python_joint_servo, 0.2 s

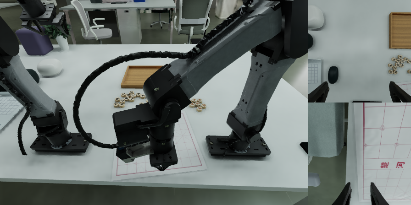R joints 110 95 61 -57 0 13, -95 -49 64, 0 0 -100, 99 13 0, 32. L joints 14 78 99 -83 6 11, 279 363 320, 48 2 -88, 3 -100 -1, 93. Camera -327 -45 480, 77 4 -64, 4 -100 -2
right.servo_j([1.924, 1.657, 1.067, -0.989, 0.004, 0.221])
right.gripper.move(0.032)
left.servo_j([0.243, 1.357, 1.729, -1.455, 0.099, 0.198])
left.gripper.move(0.093)

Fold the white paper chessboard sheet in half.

right.servo_j([1.924, 1.662, 1.063, -0.984, 0.004, 0.220])
right.gripper.move(0.031)
